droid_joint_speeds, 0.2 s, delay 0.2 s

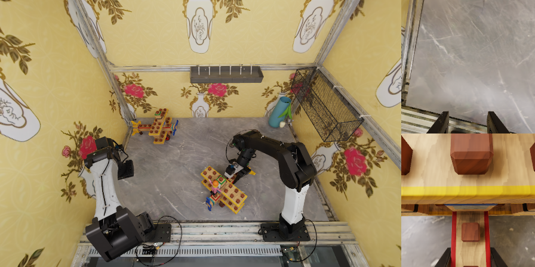R joints 25 112 80 -76 -37 -114, 221 -87 99, -49 42 -76, 71 70 -7, 31. L joints 28 67 64 -72 4 12, 207 403 191, 25 7 -97, 26 -97 0, 37. Camera -141 58 882, 65 1 -76, 0 -100 -2

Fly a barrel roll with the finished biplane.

[0.00, -0.03, -0.03, 0.03, 0.01, 0.03, 1.00, 0.00, 0.00, 0.00, 0.00, 0.00, 0.00, 0.59]
